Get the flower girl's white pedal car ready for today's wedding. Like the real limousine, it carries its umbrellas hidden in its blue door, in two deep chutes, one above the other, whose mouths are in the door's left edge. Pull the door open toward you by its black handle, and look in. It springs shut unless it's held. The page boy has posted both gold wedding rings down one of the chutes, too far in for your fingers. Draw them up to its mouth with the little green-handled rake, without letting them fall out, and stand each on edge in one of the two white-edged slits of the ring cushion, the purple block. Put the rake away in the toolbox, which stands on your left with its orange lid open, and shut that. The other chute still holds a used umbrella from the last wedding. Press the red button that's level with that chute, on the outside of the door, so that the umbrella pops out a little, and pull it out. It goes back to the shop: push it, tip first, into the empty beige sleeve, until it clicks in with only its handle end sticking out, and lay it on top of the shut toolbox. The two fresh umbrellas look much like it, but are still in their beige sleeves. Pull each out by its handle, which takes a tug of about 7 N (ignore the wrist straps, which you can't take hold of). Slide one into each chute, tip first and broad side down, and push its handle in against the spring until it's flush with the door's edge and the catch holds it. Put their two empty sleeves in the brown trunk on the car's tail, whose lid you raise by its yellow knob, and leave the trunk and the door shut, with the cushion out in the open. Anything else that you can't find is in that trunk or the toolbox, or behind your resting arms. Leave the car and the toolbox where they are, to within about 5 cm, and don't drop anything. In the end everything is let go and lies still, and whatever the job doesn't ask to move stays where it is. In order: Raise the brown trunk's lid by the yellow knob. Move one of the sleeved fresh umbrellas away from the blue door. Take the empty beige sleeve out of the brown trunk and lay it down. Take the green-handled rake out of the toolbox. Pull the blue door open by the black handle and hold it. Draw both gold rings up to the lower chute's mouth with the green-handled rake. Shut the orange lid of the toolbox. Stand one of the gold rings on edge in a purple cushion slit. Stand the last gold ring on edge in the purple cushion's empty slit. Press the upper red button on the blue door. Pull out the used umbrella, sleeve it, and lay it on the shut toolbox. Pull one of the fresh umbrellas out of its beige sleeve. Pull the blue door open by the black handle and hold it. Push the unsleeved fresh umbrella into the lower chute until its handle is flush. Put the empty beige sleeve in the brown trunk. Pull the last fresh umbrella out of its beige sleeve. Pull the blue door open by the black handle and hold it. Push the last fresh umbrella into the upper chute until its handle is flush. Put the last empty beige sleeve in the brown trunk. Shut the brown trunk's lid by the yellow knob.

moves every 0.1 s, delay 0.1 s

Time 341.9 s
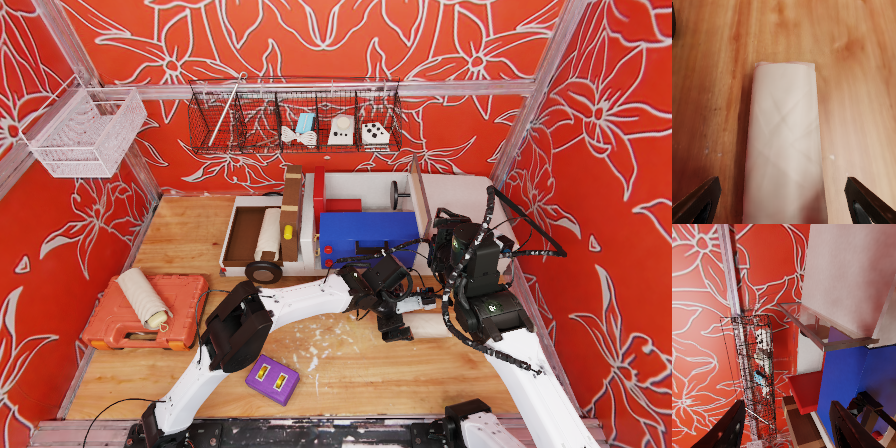C550 R555637364498528596500596472062 L547708341561579501502499400087

L503517503502500500500
L502521503
L501523502501500502500
L501523502
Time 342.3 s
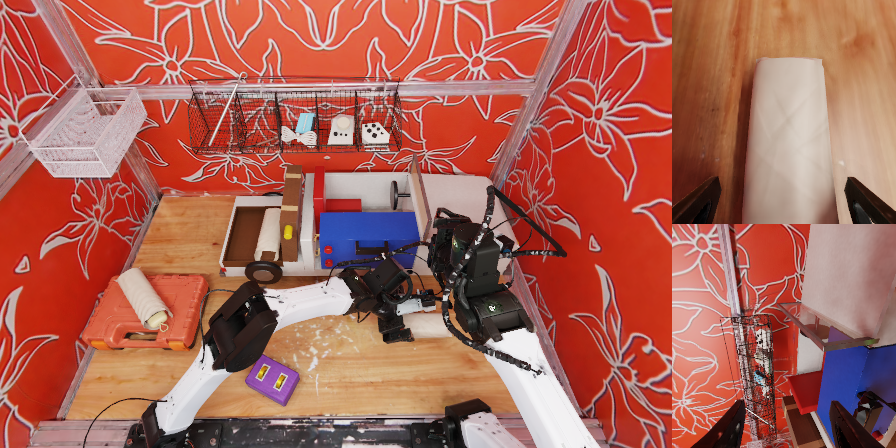C550 R555637364498528596500596472062 L547711342562579502502500400087

L500520501
L500514501
L500511501
L502502501500500500500
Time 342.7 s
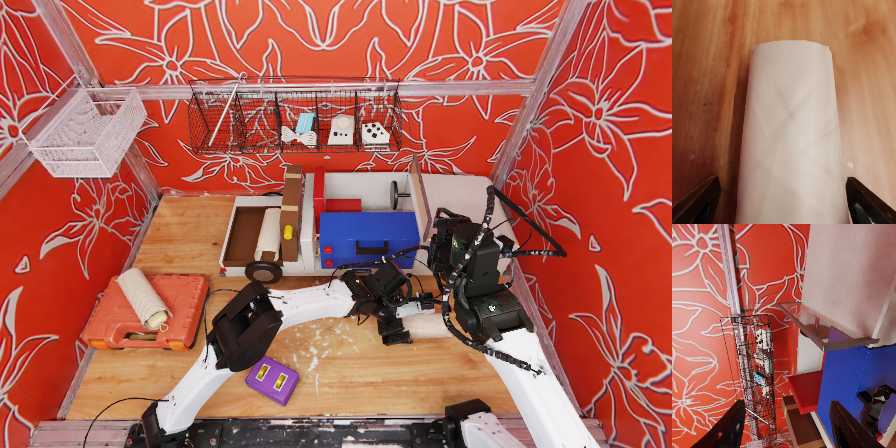C550 R555637364498528596500596472062 L547714342561579502502500400087

L503496500500500499500
L503496500
L503497500
L503497500
L503497500
L503497500
L503497500
L503497500
L502497500
L502498500
hold
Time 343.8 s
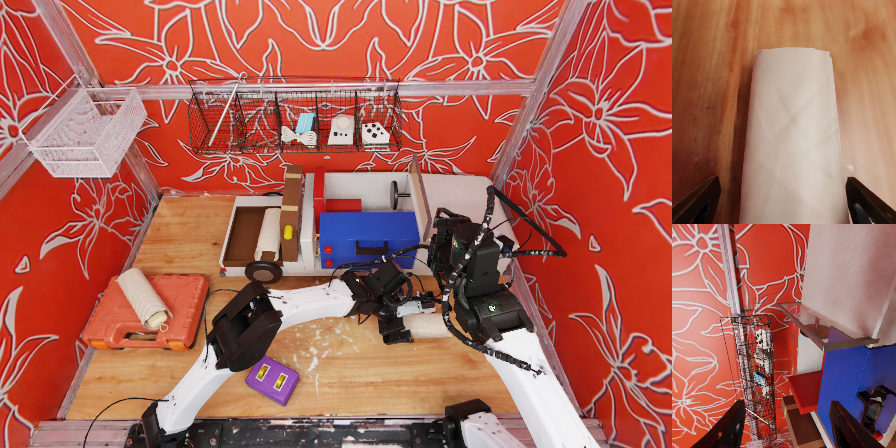C550 R555637364498528596500596472062 L548713342562579502503500400087

hold
L501499499500500500460
L501500499500500500460
L501500499500500500460
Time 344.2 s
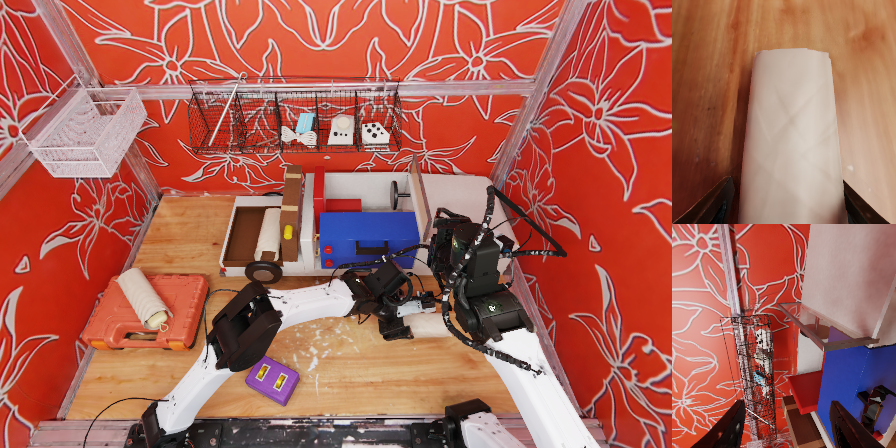C550 R555637364498528596500596472062 L548713342562578502503500400063

L500500500500500500460
L500500500500500500460
L500500500500500500460
L497475503501497500490
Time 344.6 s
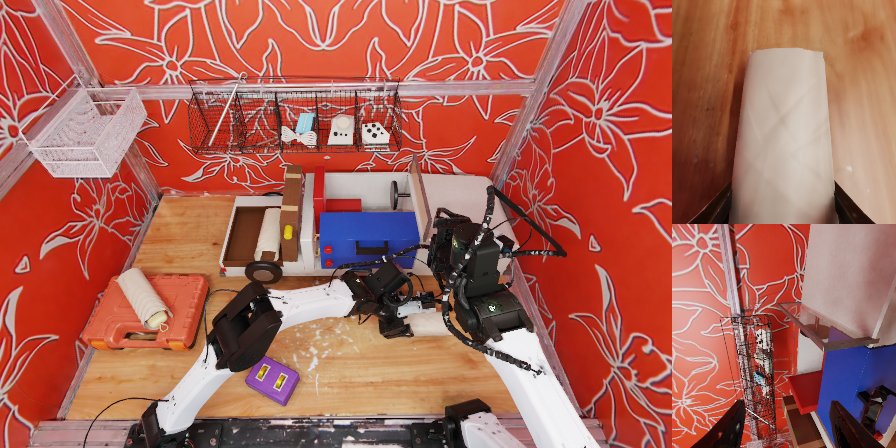C550 R555637364498528596500596472062 L548713342562578502503500400057

L493451506501495499490
L480448511501489499490
L468447515503485498490
L458455518503482498490
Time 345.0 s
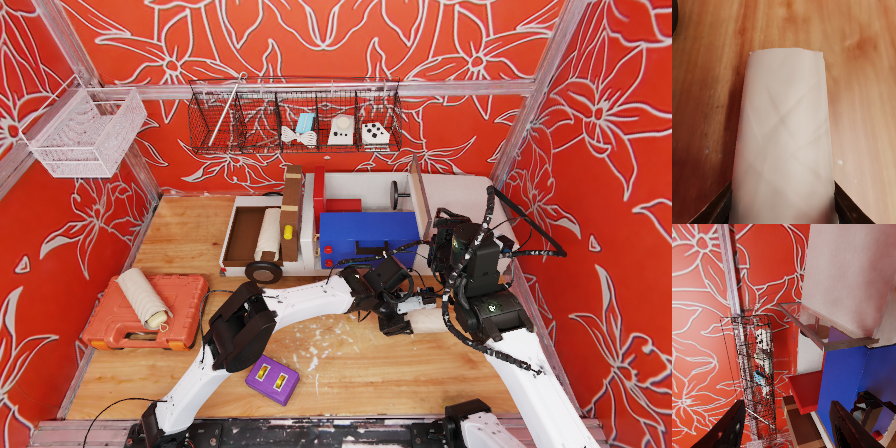C550 R555637364498528596500596472062 L546707342561579504507499400057

L466472518502485499490
L465484518502485499490
L462489514501485500490
L453488509501484501490
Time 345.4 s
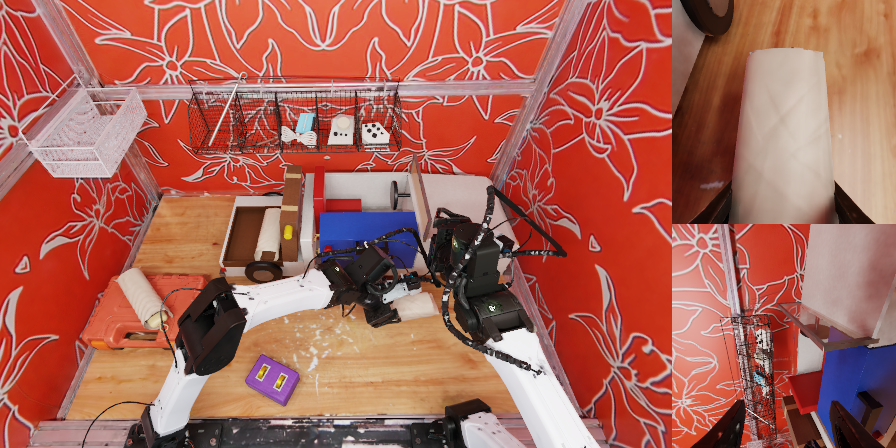C550 R555637364498528596500596472062 L534701344558580512522499402057

L463479512503486499490
L464475513504485498490
L461478511503485498490
L452484508501484500490
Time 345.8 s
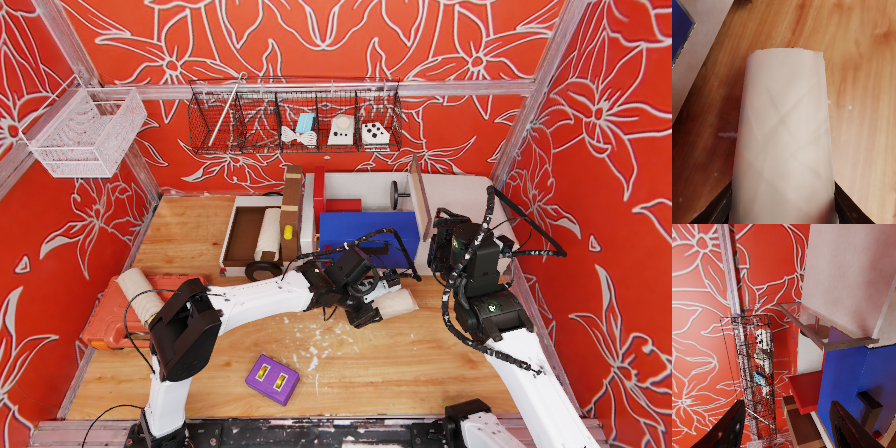C550 R555637364498528596500596472062 L524697345556581518532499405057

L459486508502486500490
L460486507502487501490
L457489503501487502490
L450491501500486503490
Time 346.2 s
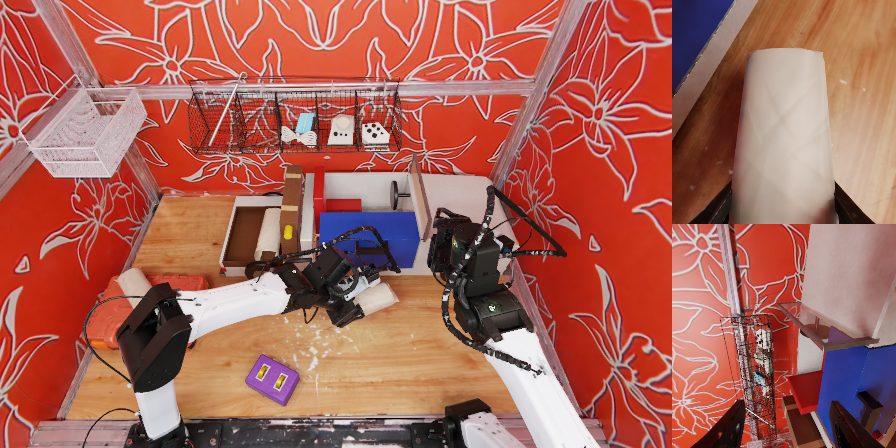C550 R555637364498528596500596472062 L512695345552582524543499410057

L456492501500487503490
L455491501500487503490
L453493499500487503490
L446494497499486504490
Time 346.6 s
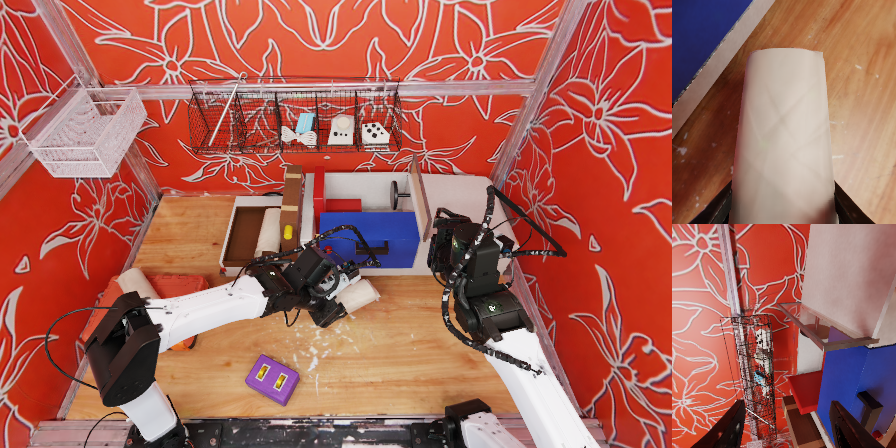C550 R555637364498528596500596472062 L501692345548583528553498415057

L454494498499487504490
L455493498500487503490
L452495497499487504490
L445497495499486504490
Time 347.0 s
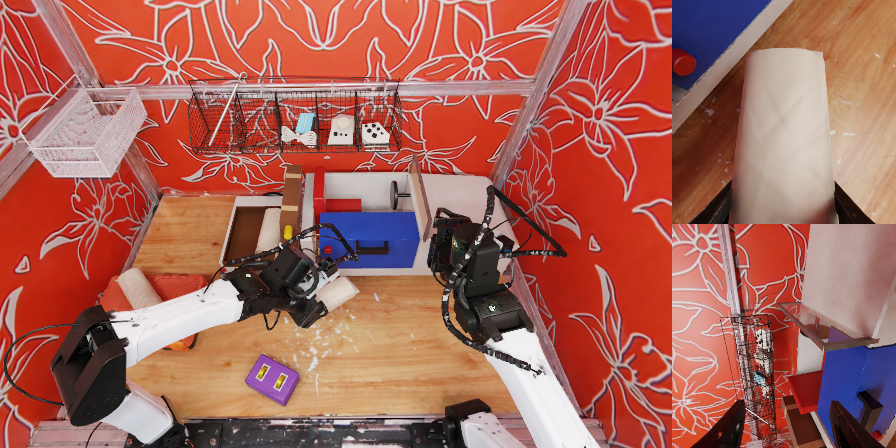C550 R555637364498528596500596472062 L489689344543584533562498422057

L454496497499488504490
L454496496499488504490
L452497496499487504490
L445498495498485505490
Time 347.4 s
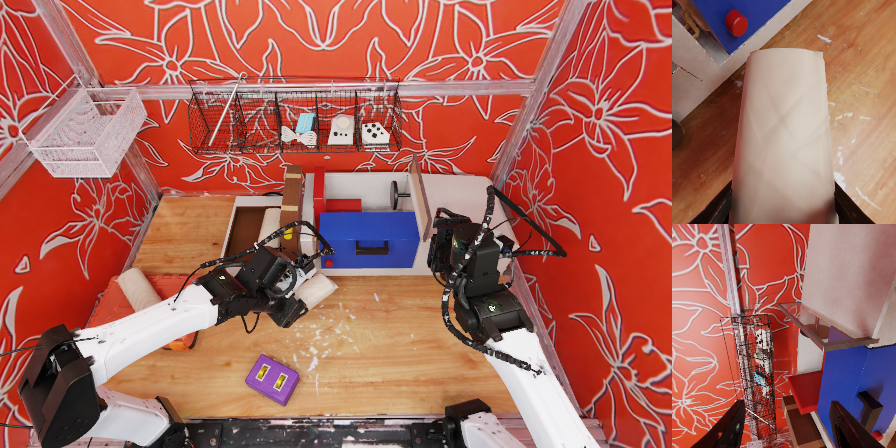C550 R555637364498528596500596472062 L477686343539585536571498429057

L453498495499487504490
L454497497499487504490
L452499497499487504490
L446498498498484504490
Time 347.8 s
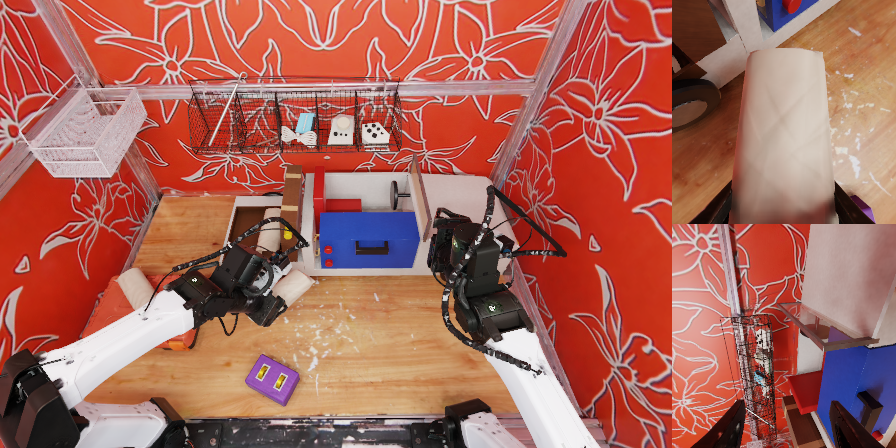C550 R555637364498528596500596472062 L465684343533585540579499439057

L455499497499487504490
L458495502500487503490
L459493507500486503490
L454489513501483502490
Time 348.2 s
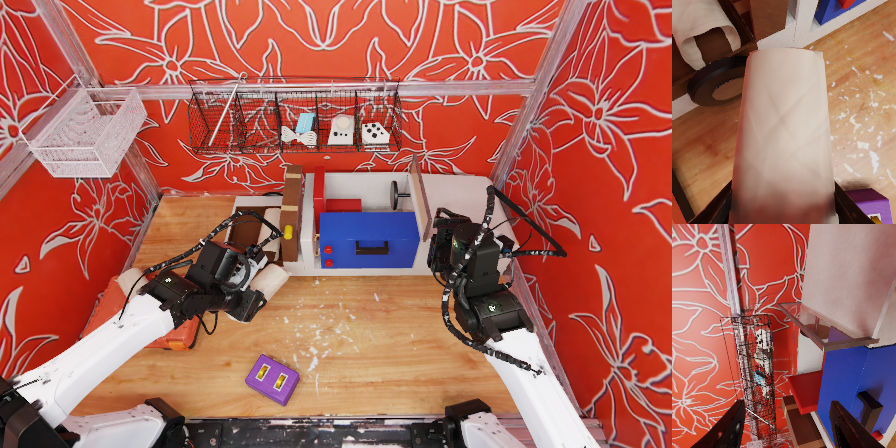C550 R555637364498528596500596472062 L452681345526586545587499450057

L465488510502487502490
L468487517503486502490
L469489523503484502490
L466491528502482502490
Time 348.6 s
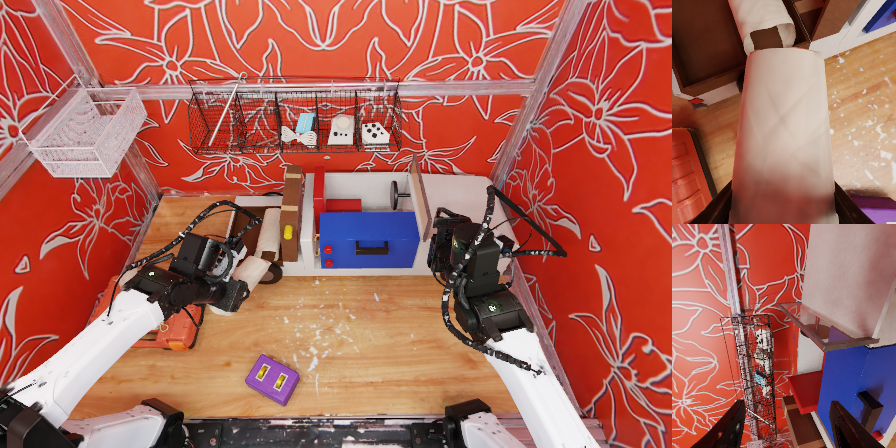C550 R555637364498528596500596472062 L442679349519586548593499463057

L470495535502481502490
L476495539503482502490
L480493544504482502490
L483492538505485502490
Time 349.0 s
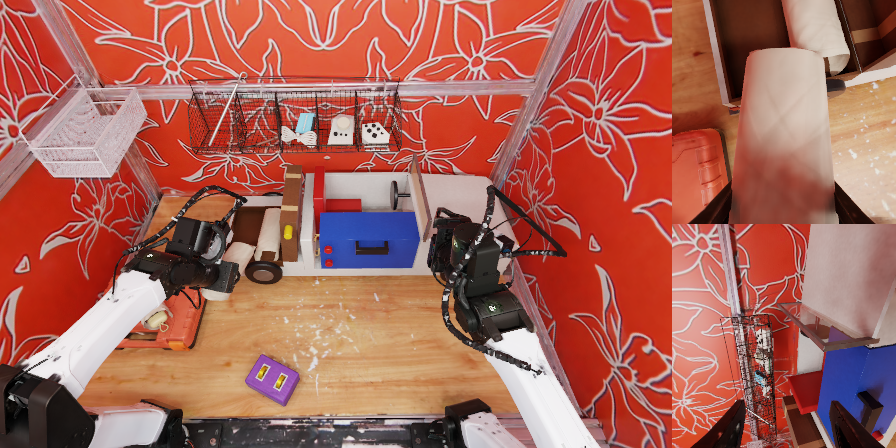C550 R555637364498528596500596472062 L435678359510586549598500479057

L488492540505486502490
L492494541505487502490
L495496548504486502490
L495498539504488502490
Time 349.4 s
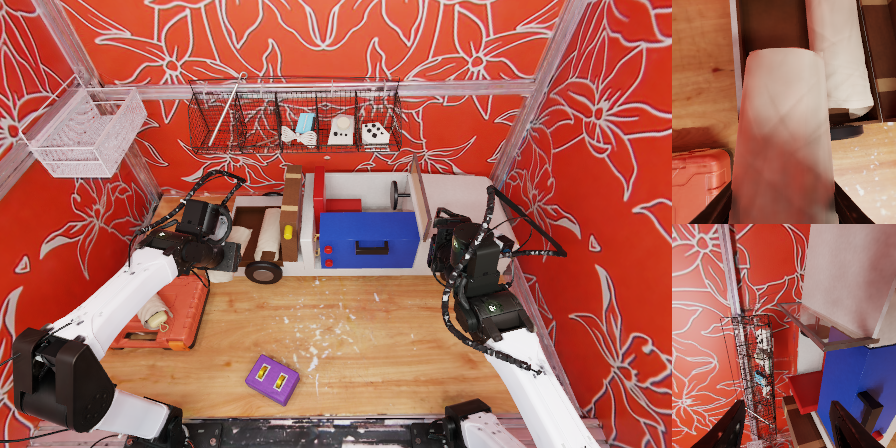C550 R555637364498528596500596472062 L434677372504586552600501491057

L497499538503490502490
L498500538503492502490
L500501545503493502490
L498503533502494502490
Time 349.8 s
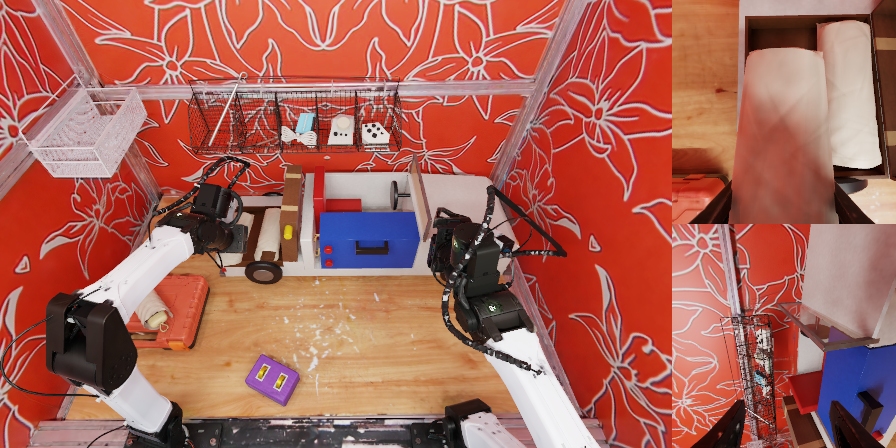C550 R555637364498528596500596472062 L436678385500585553600501498057

L495509531502497502490
L492512531501499502490
L492509527
L492516521500499502490
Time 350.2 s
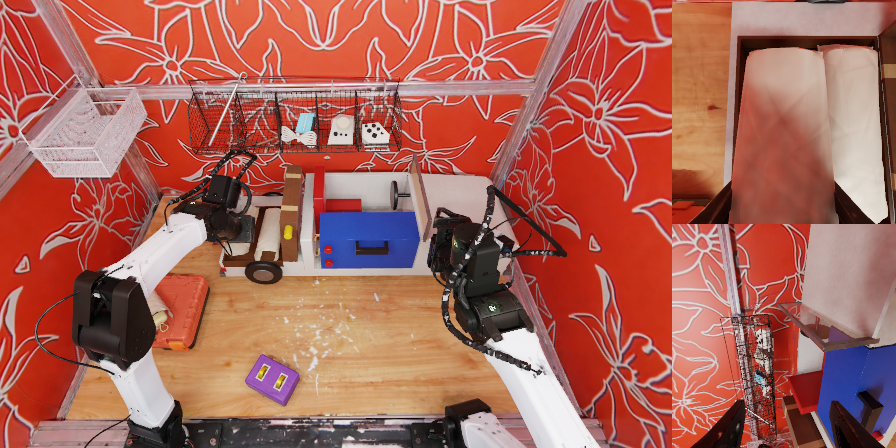C550 R555637364498528596500596472062 L437682394499585552600501500057

L493520511499500502490
L494516509
L493513513502500501490
L492511515504500502490
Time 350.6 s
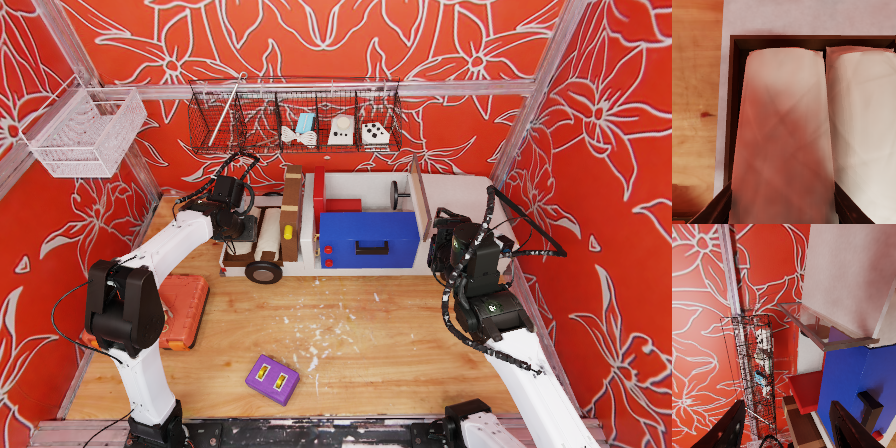C550 R555637364498528596500596472062 L437687397498586551600502500057

L491511516505499502490
L492511514505499503490
L492511506508499503490
L491511499511499503490
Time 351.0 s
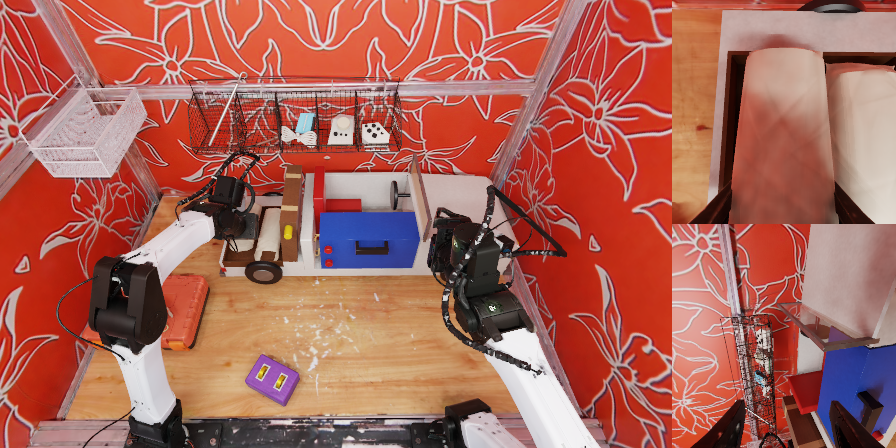C550 R555637364498528596500596472062 L437689402499583555600500501057

L491508495513499504490
L492496497511499504490
L491494499507499504490
L493493501505499503514
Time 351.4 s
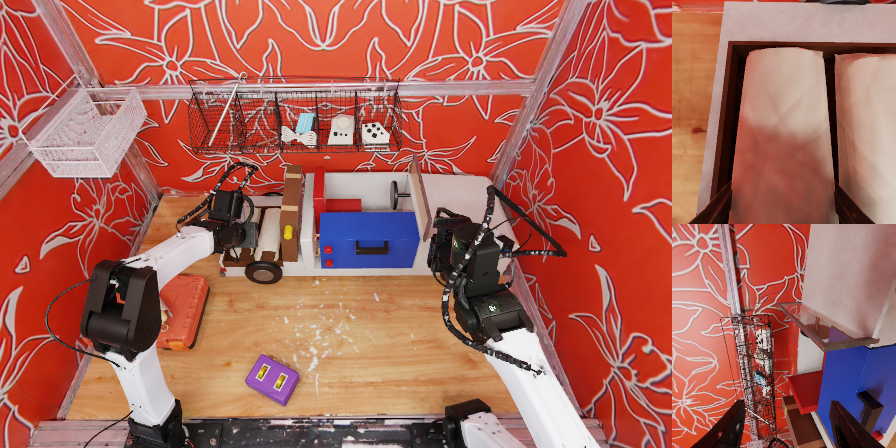C550 R555637364498528596500596472062 L436693401499579561600501501057

L494493500504499503513
L494493499504499503511
L494493499503499503500
L494493498503499503500
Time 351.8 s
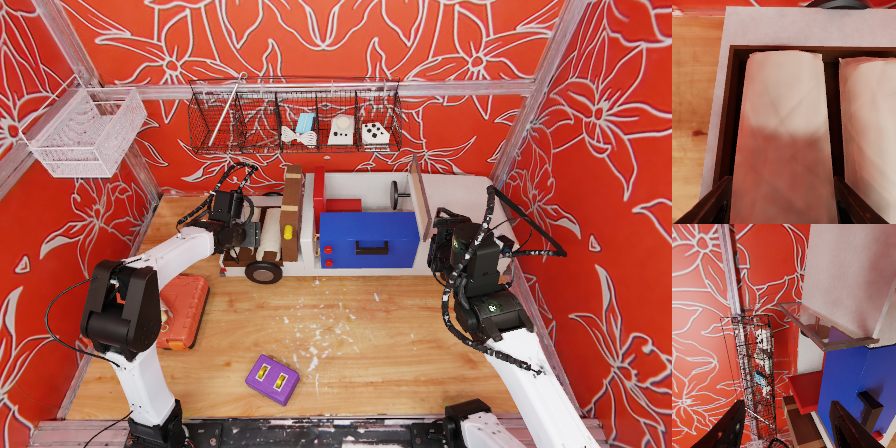C550 R555637364498528596500596472062 L436693401499578562600501501069

L494493498503500503500
L495496497501500502500
L496499497500500501500
L496500496
L496499496
L496499496
L496499496
L496499496
L496499496
L496500496
L496498498
L497495500
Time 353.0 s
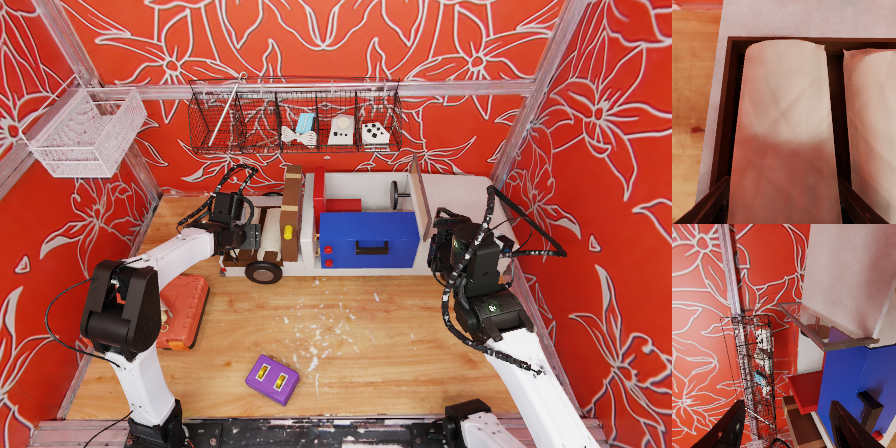C550 R555637364498528596500596472062 L436695400498579561600501501069

L497494501
L497493501
L498494501
L498493501
L498493501
L494470495502499503500
L491446489503498506500
L496435480507499513482
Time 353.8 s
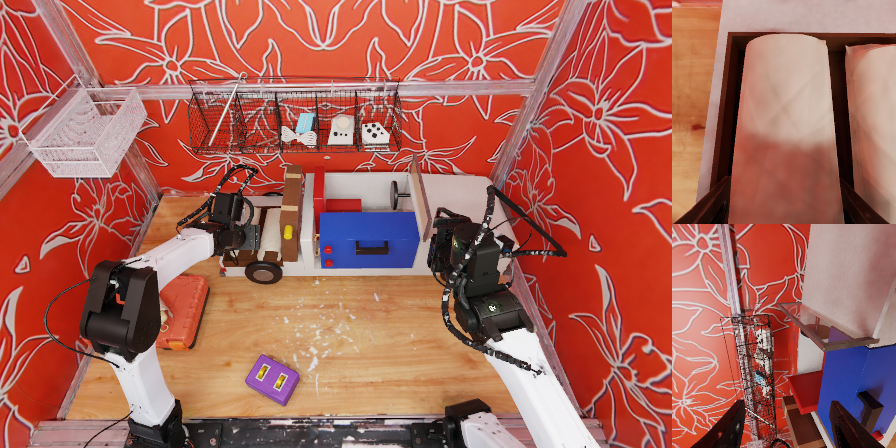C550 R555637364498528596500596472062 L435693399498580560600502501069

L503433475512500520482
L513448465513501525490
L516464460511501528500
L510477460508499528500
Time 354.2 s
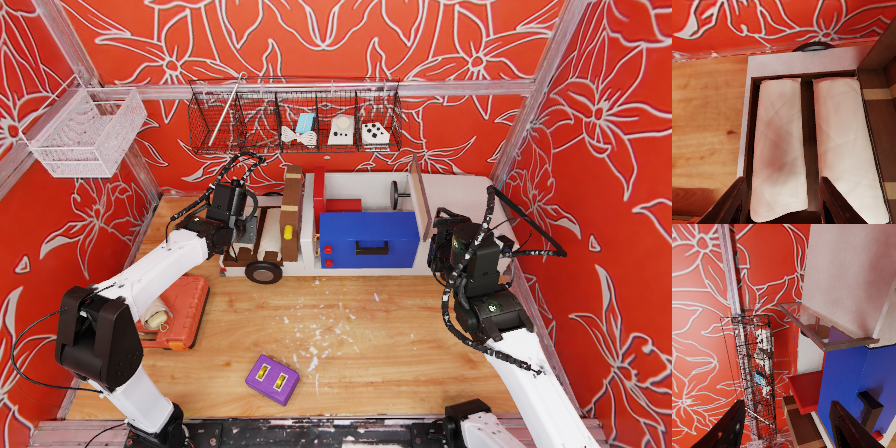C550 R555637364498528596500596472062 L442672389488569572598519498051

L504478463508498526500
L499478469508497523500
L501473466510498524500
L507469463511499525500
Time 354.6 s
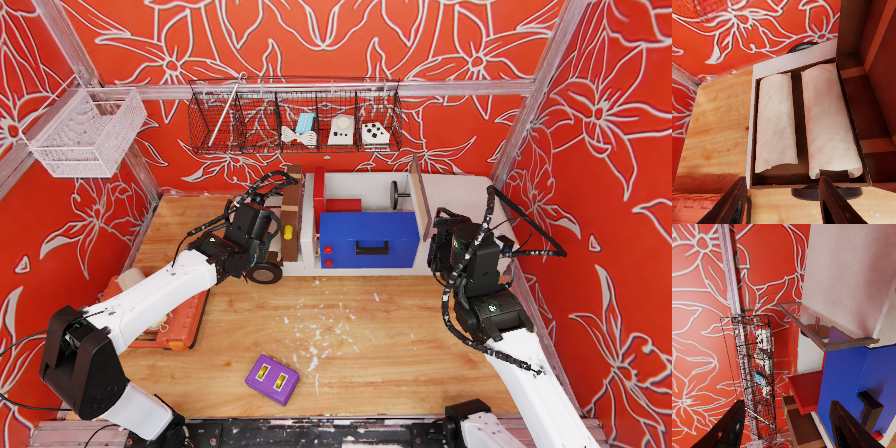C550 R555637364498528596500596472062 L447667379478560577593538497051

L514465462513500527500
L517463465515500527500
L519468477515499525500
L521473487514498522500
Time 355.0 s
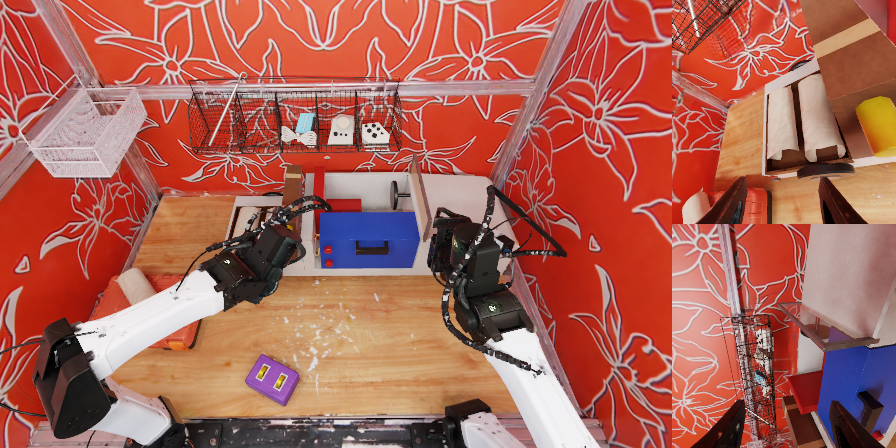C550 R555637364498528596500596472062 L457657368473545585582557496051

L521477495513497518500
L523485503511498515500
L522491506509498512500
L519494507507499509500
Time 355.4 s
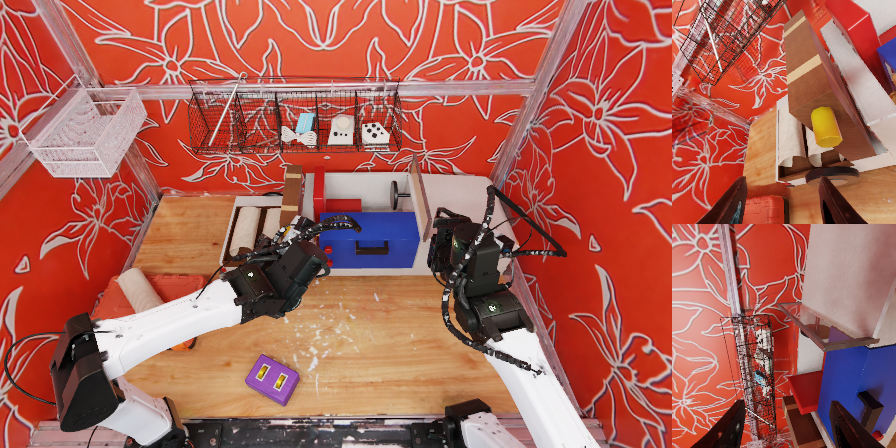C550 R555637364498528596500596472062 L466654365469532590571571499051

L517494507506499507500
L515494506506499505500
L513494505505499504500
L512495505505499504500
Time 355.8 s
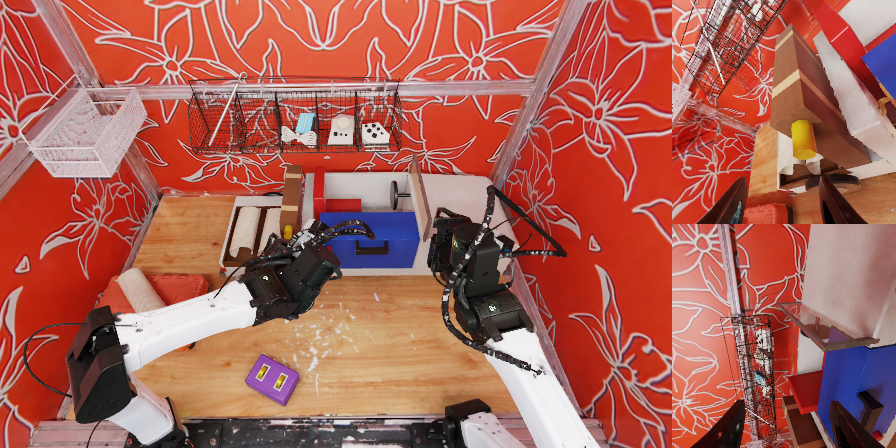C550 R555637364498528596500596472062 L471655366469527591565576500051

L511495504504498503500
L508494504504498502500
L505494503503498501500
L503498502502499501500
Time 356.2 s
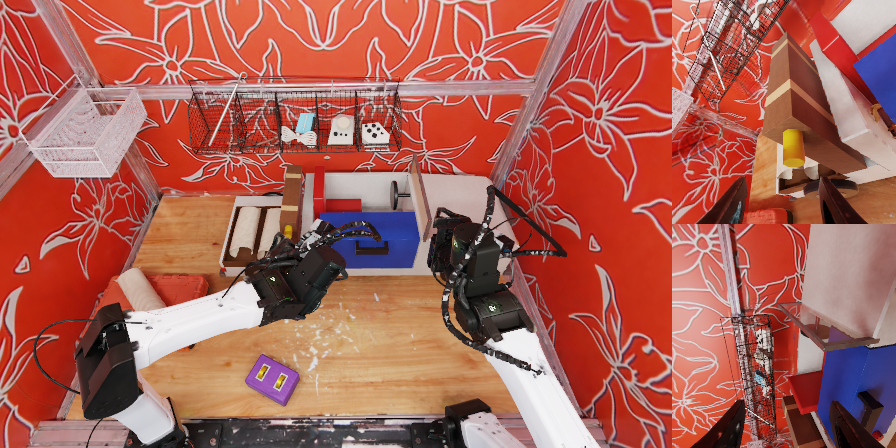C550 R555637364498528596500596472062 L473655367469525592564577500051

L504501501501500500500
L504502501500500499500
L504502501
L504502501
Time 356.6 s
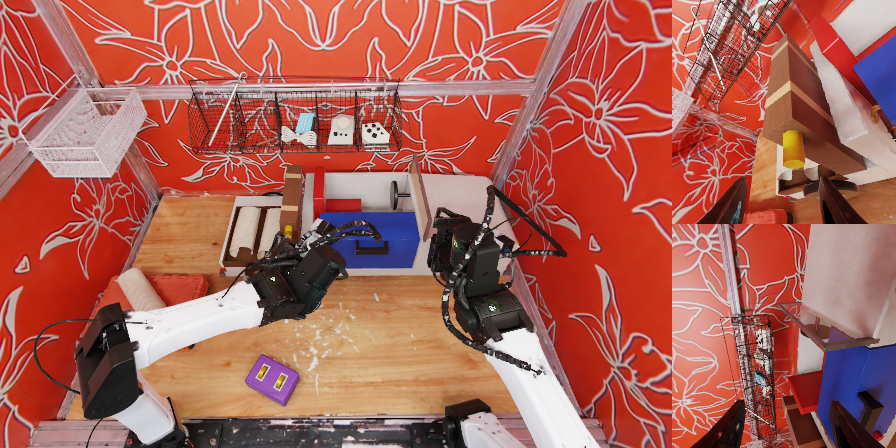C550 R555637364498528596500596472062 L473655367470525592564577500051

L503502500
L503502500
L503502500
L503502500
L503502500
L503502501
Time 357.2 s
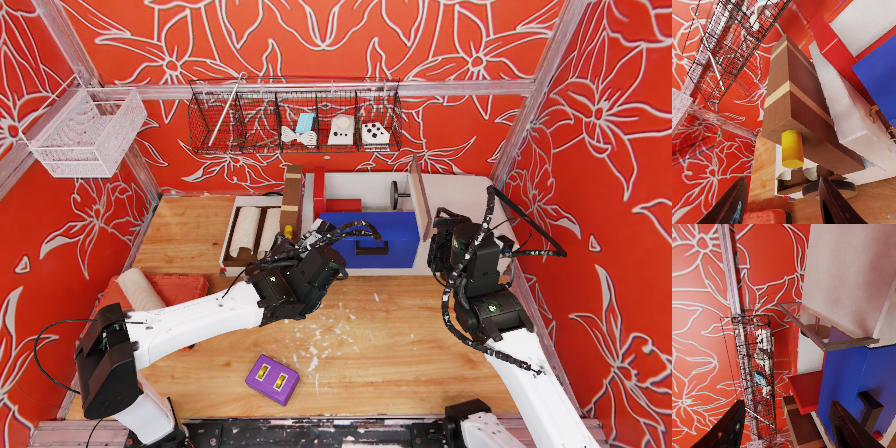C550 R555637364498528596500596472062 L473655367470525592565576500051

L502501501
hold
hold
L501498501
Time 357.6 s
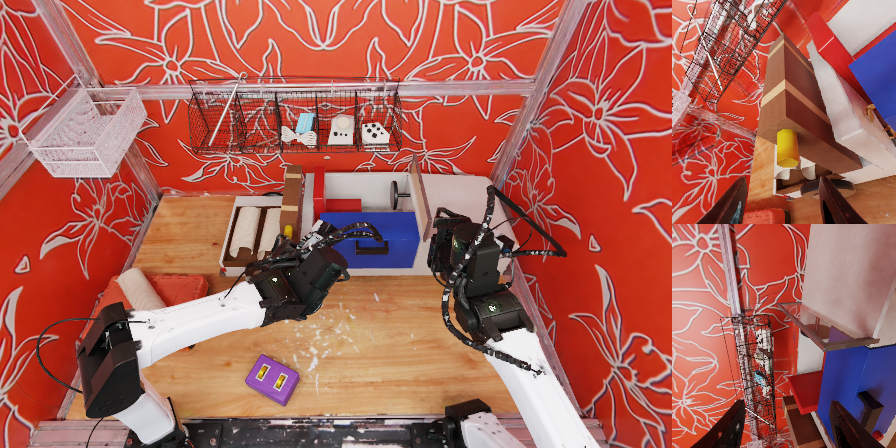C550 R555637364498528596500596472062 L474656367470526592565576500051

L501498501
hold
hold
hold
L500504512501501501500
